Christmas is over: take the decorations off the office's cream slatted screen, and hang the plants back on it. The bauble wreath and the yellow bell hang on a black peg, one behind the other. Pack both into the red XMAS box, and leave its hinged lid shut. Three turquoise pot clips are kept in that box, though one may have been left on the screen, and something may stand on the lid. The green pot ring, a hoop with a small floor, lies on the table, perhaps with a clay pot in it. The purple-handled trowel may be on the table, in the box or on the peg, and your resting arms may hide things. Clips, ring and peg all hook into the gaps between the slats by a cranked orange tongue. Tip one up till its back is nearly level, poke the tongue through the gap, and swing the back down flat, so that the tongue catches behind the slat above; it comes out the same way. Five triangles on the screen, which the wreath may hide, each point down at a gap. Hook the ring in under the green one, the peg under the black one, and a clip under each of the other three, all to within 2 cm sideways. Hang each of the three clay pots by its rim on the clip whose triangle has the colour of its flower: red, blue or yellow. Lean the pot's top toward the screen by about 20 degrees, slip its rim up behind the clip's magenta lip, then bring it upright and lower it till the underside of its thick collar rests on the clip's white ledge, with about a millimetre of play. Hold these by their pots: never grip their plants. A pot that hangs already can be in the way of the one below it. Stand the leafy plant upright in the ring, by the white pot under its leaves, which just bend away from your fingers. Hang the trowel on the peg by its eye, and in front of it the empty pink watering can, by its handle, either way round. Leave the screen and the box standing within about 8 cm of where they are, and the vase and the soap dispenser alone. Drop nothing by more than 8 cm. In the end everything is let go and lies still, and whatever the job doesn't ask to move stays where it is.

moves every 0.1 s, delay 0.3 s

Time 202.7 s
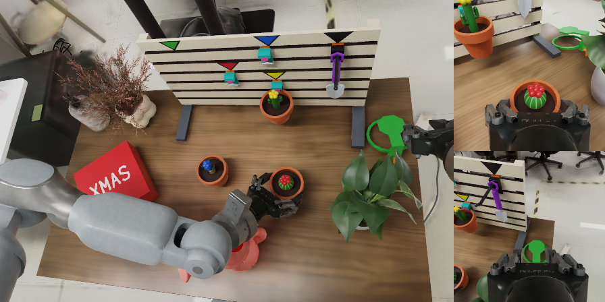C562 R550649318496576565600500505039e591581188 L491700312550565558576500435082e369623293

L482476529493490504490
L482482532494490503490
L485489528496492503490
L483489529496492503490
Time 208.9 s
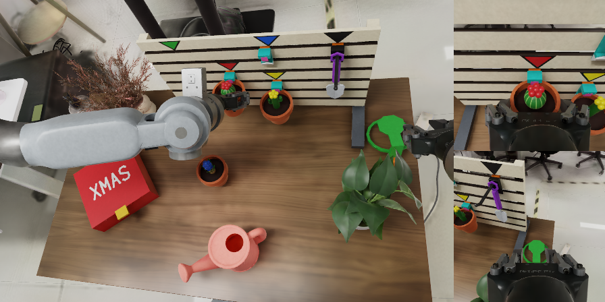C562 R550649318496576565600500505039e591581188 L460673365511574566599500484082e365591301

hold
L500500499501500499490
L500502499
L500505499501500500490
L500504500504500499490
L501503500505500499490
L500503498
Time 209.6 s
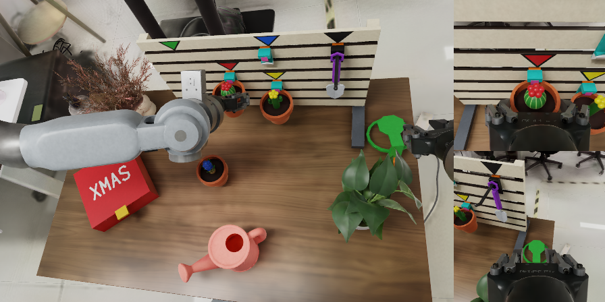C562 R550649318496576565600500505039e591581188 L460674365511574567599500484082e365592301

hold
hold
hold
L500501499500500500521
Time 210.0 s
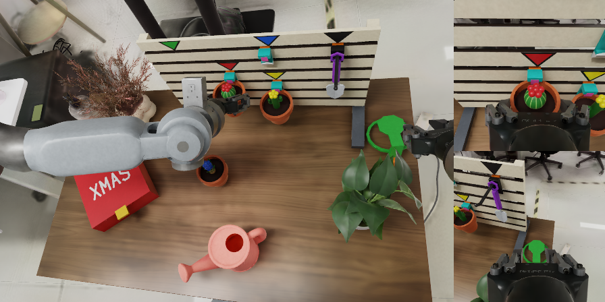C562 R550649318496576565600500505039e591581188 L460674365512570570599500484082e365593301

L500502499500500500521
L500501499500500500519
L500501500500500500507
hold
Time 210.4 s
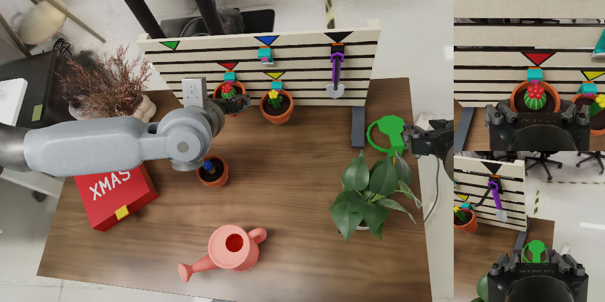C562 R550649318496576565600500505039e591581188 L460674365512570570599500484089e365593301

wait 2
L497488488
L495476476
L496473469501503499500
L495477468502505498500
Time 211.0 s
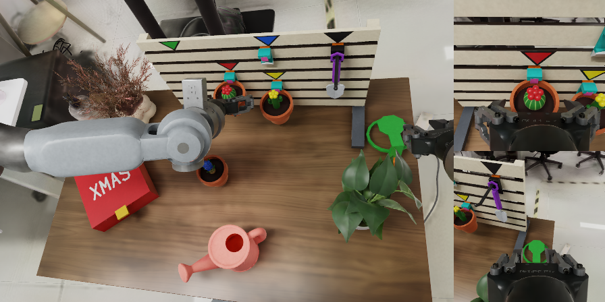C562 R550649318496576565600500505039e591581188 L460674364511570570599500484102e364593301

L493487476502504499500
L491498477502506499500
L486506473503508498500e472496485
L483510471503509498500e470498483
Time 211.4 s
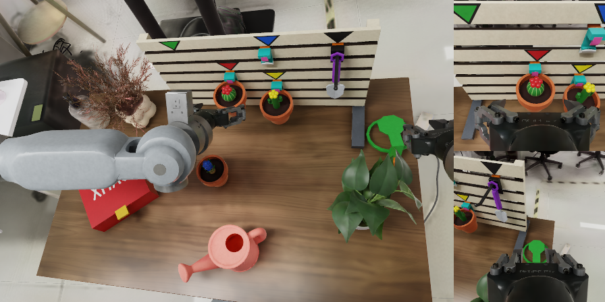C562 R550649318496576565600500505039e591581188 L457666353514569571598500481102e357590298

L485510469502509499500
L484510469502508498500
L485511469501508498500
L483513469501508499500
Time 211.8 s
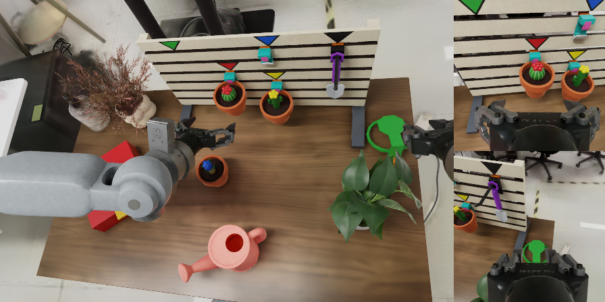C562 R550649318496576565600500505039e591581188 L452668344523565572595499470102e347589292

L484512469501508499500
L484515469500507499500
L485515472501507499500
L484519473501507500500
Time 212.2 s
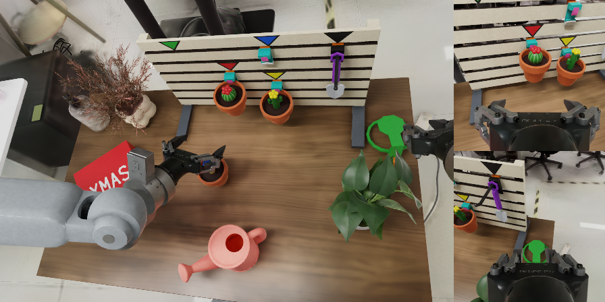C562 R550649318496576565600500505039e591581188 L445672333533562572591498459102e336590283

L485519476500506500500
L491512485500503500500e488505483
L493511491500503500500e490505486
L494511492501504500500
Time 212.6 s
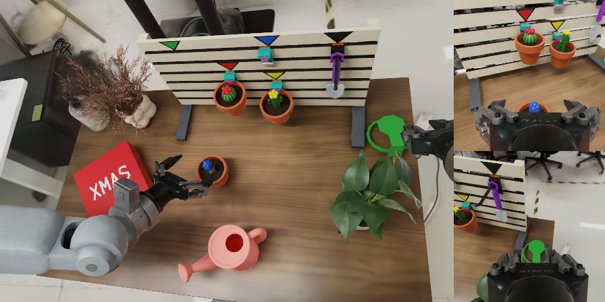C562 R550649318496576565600500505039e591581188 L440678322541560569586499450102e327591273

L491513495501503500500
L493512495500503500500
L493509497501502501500
L494507497501502500500
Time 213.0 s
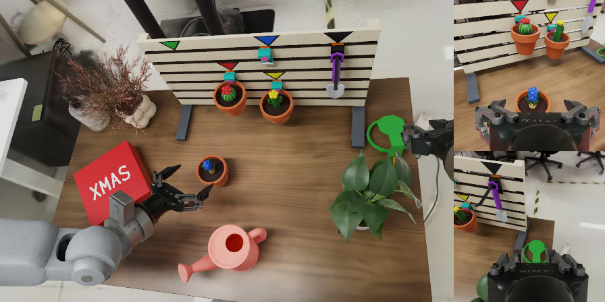C562 R550649318496576565600500505039e591581188 L437683317545559567583499445102e323592268

L496507497
L495506499500501501500
L497505498
L496505499501502500500
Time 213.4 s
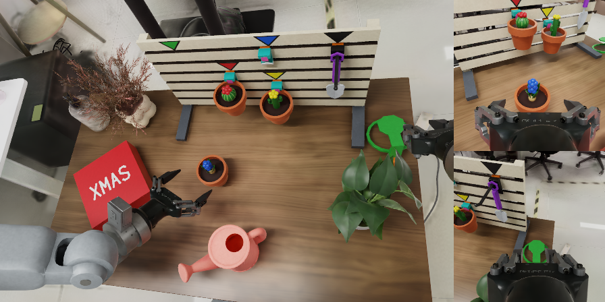C562 R550649318496576565600500505039e591581188 L435686315548558566581499442102e322592265

L496505499
L496504500
hold
hold
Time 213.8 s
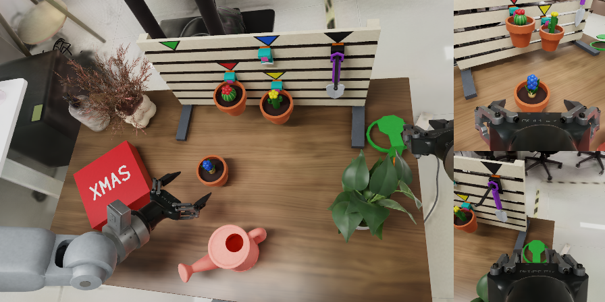C562 R550649318496576565600500505039e591581188 L435688314549557565580500440102e322592264

hold
L506509508
L512517515
L508512514
L506510514
L508511514
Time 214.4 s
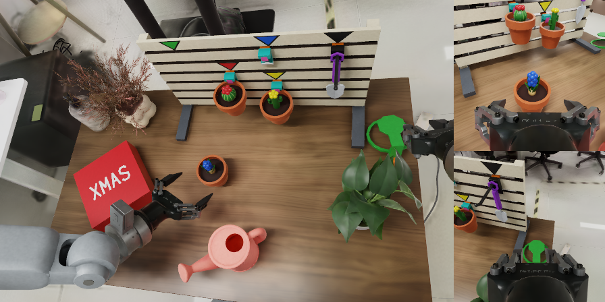C562 R550649318496576565600500505039e591581188 L436691315550558565580499440102e323593267

L509510515
L503506509
L503504507
L504505507
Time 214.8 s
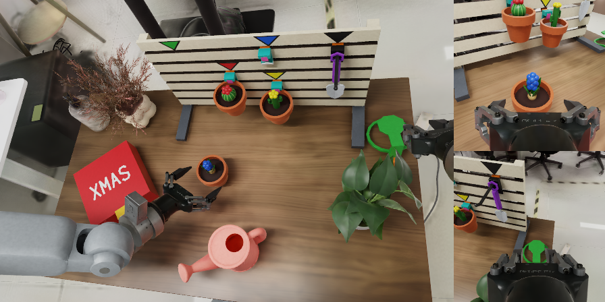C562 R550649318496576565600500505039e591581188 L440695321550558565580500440102e328597273

L505505508
L504505507
L503504505
L503503505
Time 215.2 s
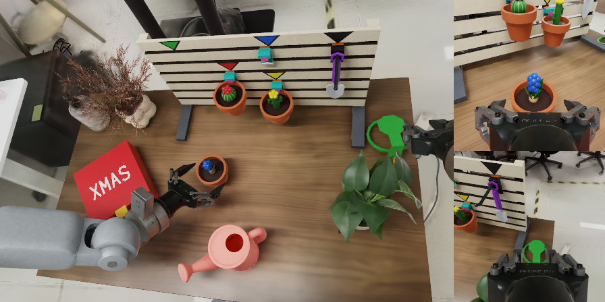C562 R550649318496576565600500505039e591581188 L441698323549558565580500440102e331598276

L503503505
L503502505
L502502504
L501501502500500500460
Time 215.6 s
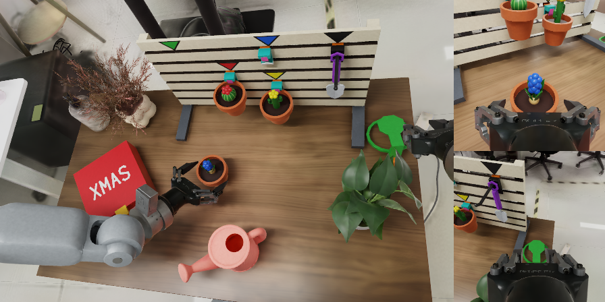C562 R550649318496576565600500505039e591581188 L442699325549558565580500440102e332599277

L501500501500500500460
L501500501500500500460
L501500501500500500460
L500500501500500500460
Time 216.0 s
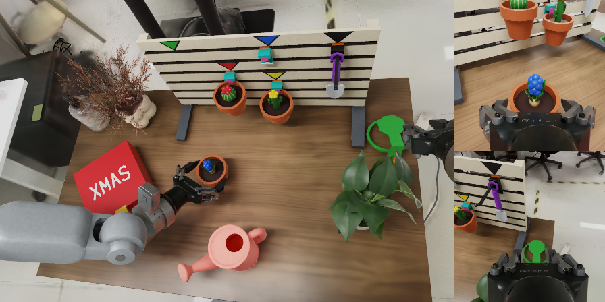C562 R550649318496576565600500505039e591581188 L443700326549558565580500440093e333600278

L500500501500500500460
hold
L500477500
L500455500
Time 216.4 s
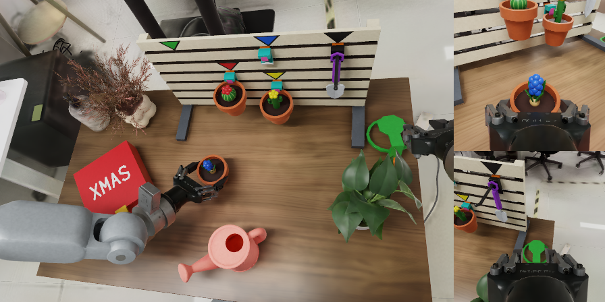C562 R550649318496576565600500505039e591581188 L443700326549558565580500440082e333599278

L515446508498497500490
L527453512494494501490
L537458516493494501490
L537463518493494502490e530495528
L539464521493493502490e536495530
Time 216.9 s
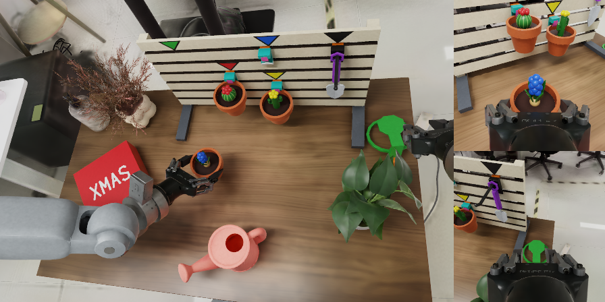C562 R550649318496576565600500505039e591581188 L442690327545562564582500443082e330594276

L537464523493492503490
L539461525493492503490
L538461527492492503490
L538461530492491504490
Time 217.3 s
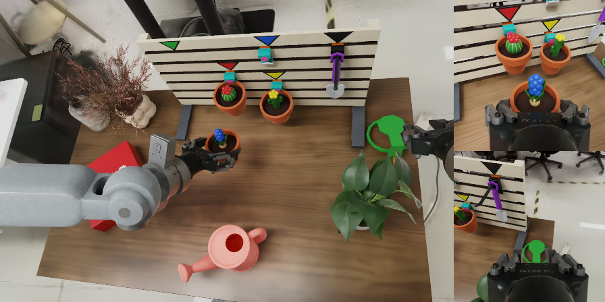C562 R550649318496576565600500505039e591581188 L458675333535573558588495453082e345591290

L537462532492490505490
L528472528494492503490
L516482524497494501490
L507491517498495502490
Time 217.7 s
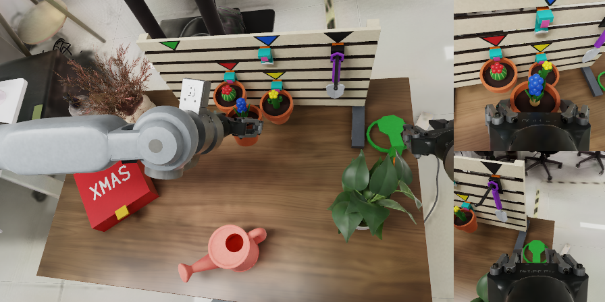C562 R550649318496576565600500505039e591581188 L471664340525582551593495463082e363585301

L509491512498496501490
L508491511499497500490
L504493510500498500490e509490501
L504493507500498501490e508490501
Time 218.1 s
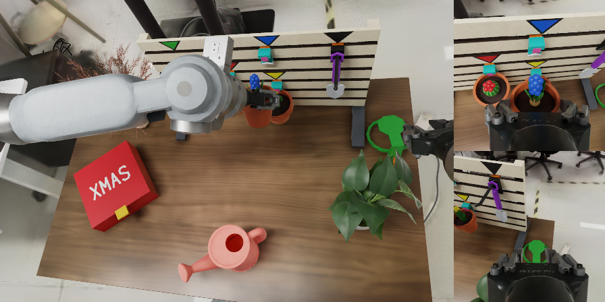C562 R550649318496576565600500505039e591581188 L480658348518587546596496471082e376581305

L504494507
L504495506499499500490
L503494506499498500490
L504493507
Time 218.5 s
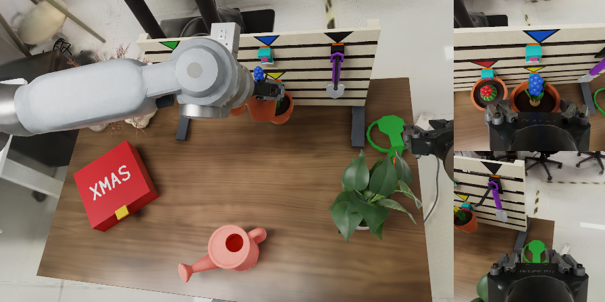C562 R550649318496576565600500505039e591581188 L482656350516588544597496474082e380579306

L503494505
L501495503
L500496502
L500496502
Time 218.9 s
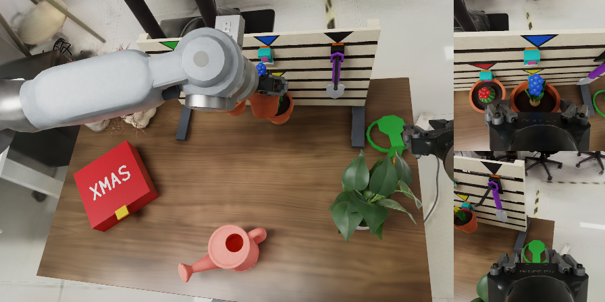C562 R550649318496576565600500505039e591581188 L484655352514589543597496476082e383578306

L500496502
L500496502
L500497501
hold
hold
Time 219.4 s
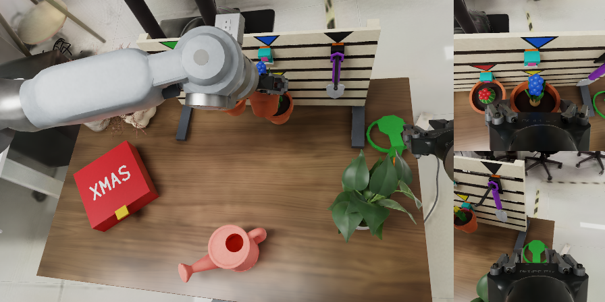C562 R550649318496576565600500505039e591581188 L484655352514589543597496476082e383578306

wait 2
L501499506
L502498511
L503497514
L503498513
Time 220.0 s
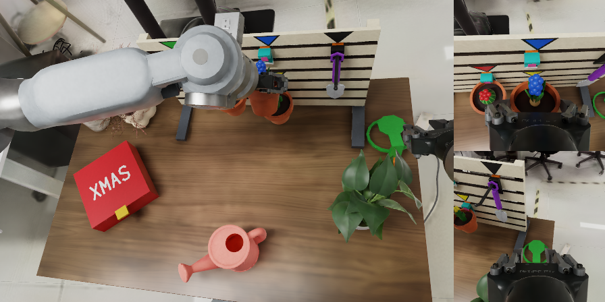C562 R550649318496576565600500505039e591581188 L484654353514589544597496476082e383578306

L502499509
L502499506
L503498505
L503497506
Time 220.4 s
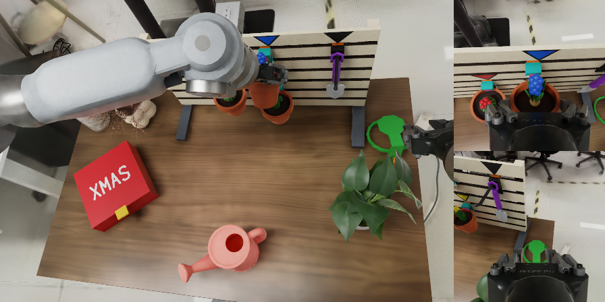C562 R550649318496576565600500505039e591581188 L484653357514589544597496476082e384577307

L502497505
L502497504502500499490
L502497503504501499490
L501498500507501499490
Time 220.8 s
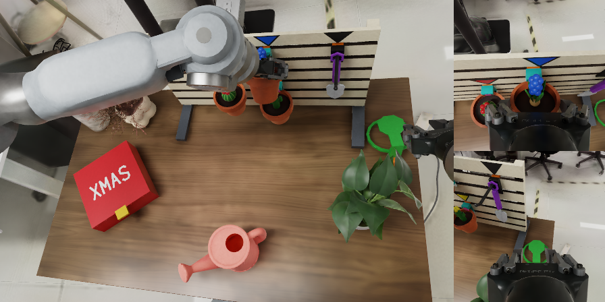C562 R550649318496576565600500505039e591581188 L485652359514589544597496476082e385577307

L501500499509500498490
L501501499510501498490
L500503498510501498490
L500504498510500498490
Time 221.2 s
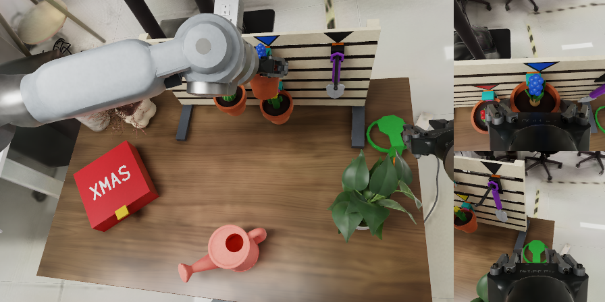C562 R550649318496576565600500505039e591581188 L485651361516585551597496476082e384577306

L500505498510500499490
L500505498510501499490
L500506497510501498490e500498500
L499506497505500499490e501496500
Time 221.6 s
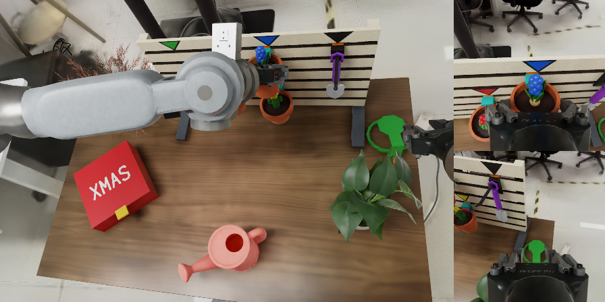C562 R550649318496576565600500505039e591581188 L485650361518575564597497476082e382578306

L500504496
hold
hold
hold
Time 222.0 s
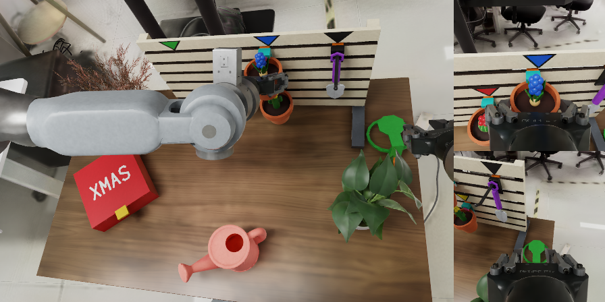C562 R550649318496576565600500505039e591581188 L485652361519568571597499475082e382579306

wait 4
L500502500
L500504500502500500490
L500505501504500499490
L500507499504500499490
L500505498
L500504498e502496500
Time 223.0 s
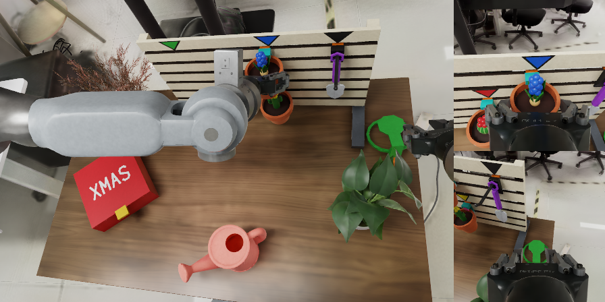C562 R550649318496576565600500505039e591581188 L485652361519566573597499476082e382578306

L499503498e502496500
L499503498
L500503498
L500503498
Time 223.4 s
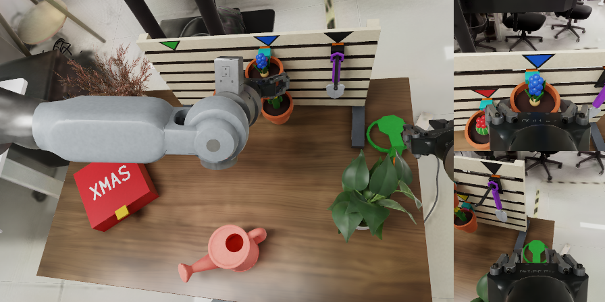C562 R550649318496576565600500505039e591581188 L485652362519563575597499476082e383579306

hold
hold
hold
L500501500500500500521
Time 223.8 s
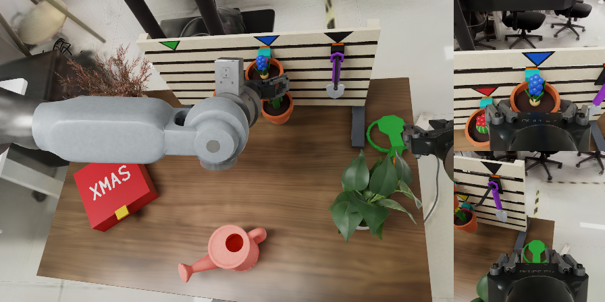C562 R550649318496576565600500505039e591581188 L485653361519564575597499476082e383579306

L500501500500500500521
L500500500500500500519
L500499500500500500507
hold
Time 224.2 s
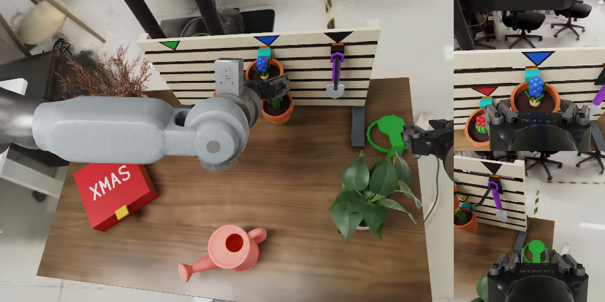C562 R550649318496576565600500505039e591581188 L485653361520564575597499476089e383579306

hold
hold
R500514507500502502512 L498492492
R500527513501504503512 L495484483
R500537514500505504508 L495480478
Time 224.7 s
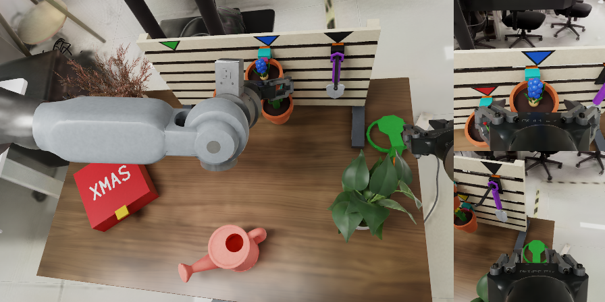C562 R550649318496576565600500505039e591581188 L485653361519564575597499476102e383578306

R500526508499503503500 L497487485
R502525510496501501514 L496489485499502499496e492483497
R504528516494501501514 L491487483497502497500e483480495
R504534518492501501511 L490484481496503496500
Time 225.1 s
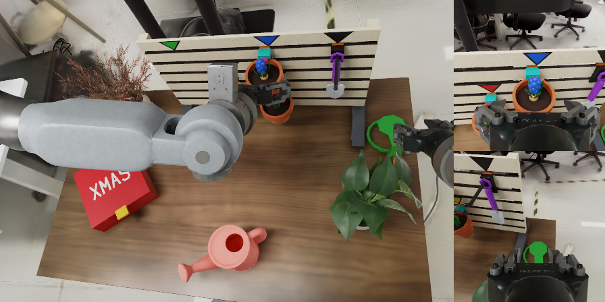C562 R549658323496575566600505500050e592584194 L484648355519564575597499475102e381575306

R504522512495501501500 L494491486497502498500
R503522512493500500513 L494493487495504496482
R504529514489499500512 L489494484491507493482e460496487
R503524516492499500509 L487493488493505494486e462496486
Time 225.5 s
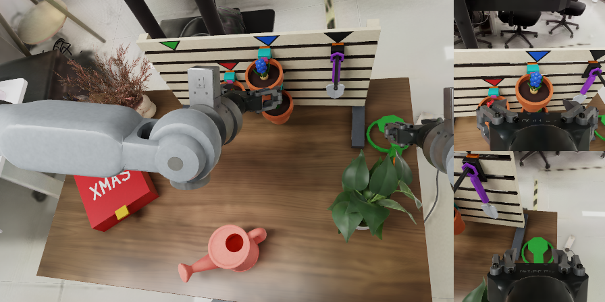C562 R550668329496580560600506499063e592589204 L481644348524566571596494473098e374570303

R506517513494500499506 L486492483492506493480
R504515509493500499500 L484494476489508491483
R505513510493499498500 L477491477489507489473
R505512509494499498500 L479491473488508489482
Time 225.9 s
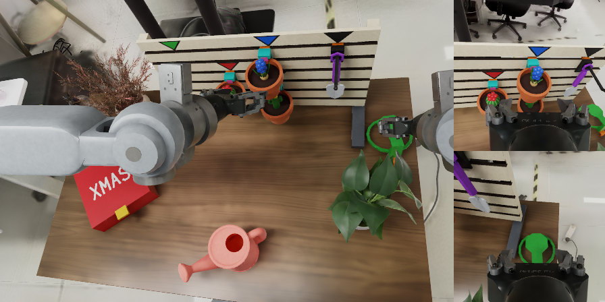C562 R551678333496587550600505499075e592593215 L477641342535571561593483467078e360569298

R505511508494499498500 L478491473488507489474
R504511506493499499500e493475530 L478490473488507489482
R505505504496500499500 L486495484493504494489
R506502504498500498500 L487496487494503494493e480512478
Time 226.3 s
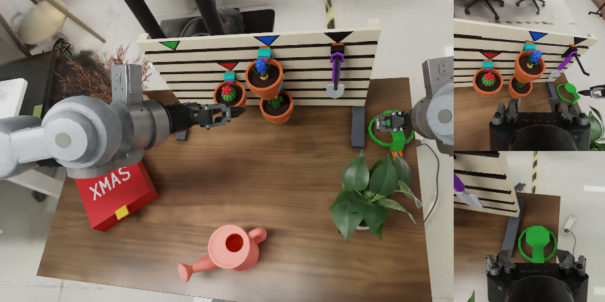C562 R552684336497591541600504500078e591586226 L469638332553573544584463461049e340573286

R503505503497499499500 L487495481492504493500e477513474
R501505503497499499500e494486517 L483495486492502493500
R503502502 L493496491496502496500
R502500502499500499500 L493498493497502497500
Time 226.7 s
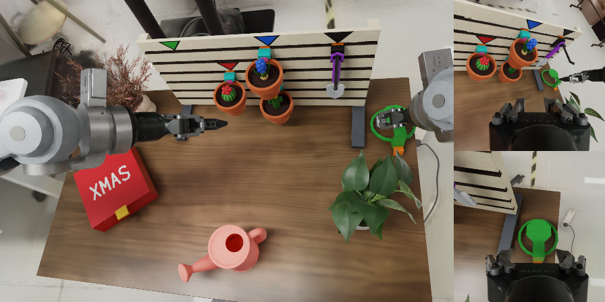C562 R553687338497593536600503501078e589580234 L463635323564571531576449460033e328576274

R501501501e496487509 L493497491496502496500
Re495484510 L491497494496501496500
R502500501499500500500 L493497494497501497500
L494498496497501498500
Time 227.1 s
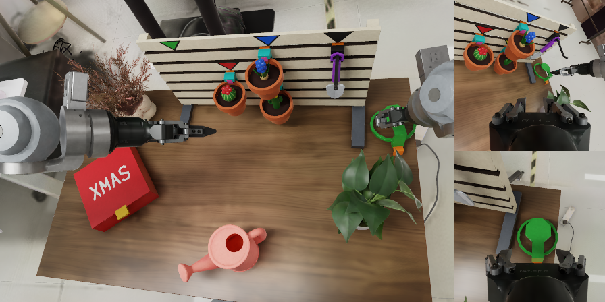C562 R553688338498594533600502501078e587577238 L459633319569568524571441462031e322579266

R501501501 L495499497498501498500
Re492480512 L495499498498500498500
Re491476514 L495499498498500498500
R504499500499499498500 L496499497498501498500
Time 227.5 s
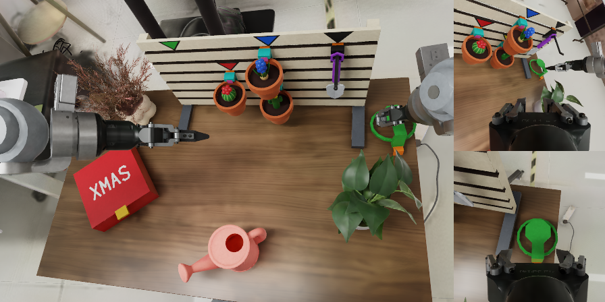C562 R553688339498594533600502501078e586573240 L457632316573566520568436463031e319580262

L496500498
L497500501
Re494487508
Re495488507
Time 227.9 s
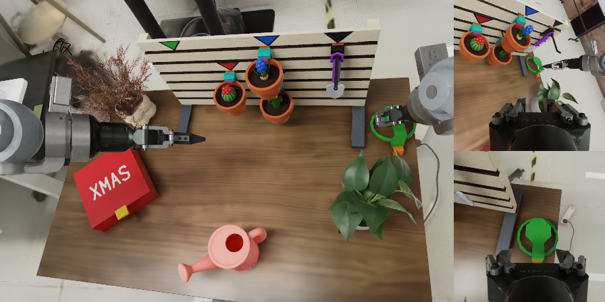C562 R553688339498595532600502501078e584569242 L456631315575564517565434463031e318580259

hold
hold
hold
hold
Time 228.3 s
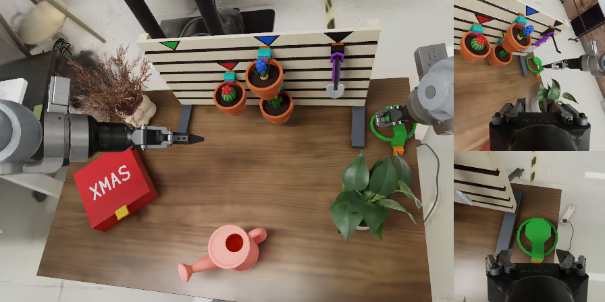C562 R553688339498595532600501502078e583567244 L455631315575564517565434464031e318580259

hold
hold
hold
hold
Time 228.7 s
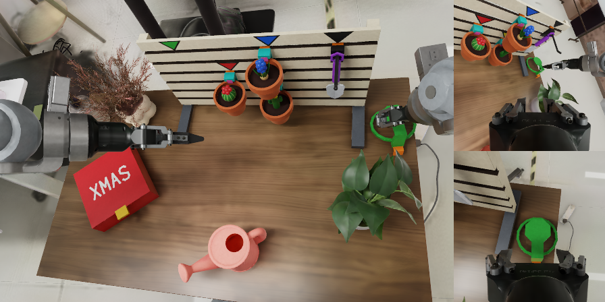C562 R553688339498595532600501502078e583566244 L455631315575564517565434464031e318580258

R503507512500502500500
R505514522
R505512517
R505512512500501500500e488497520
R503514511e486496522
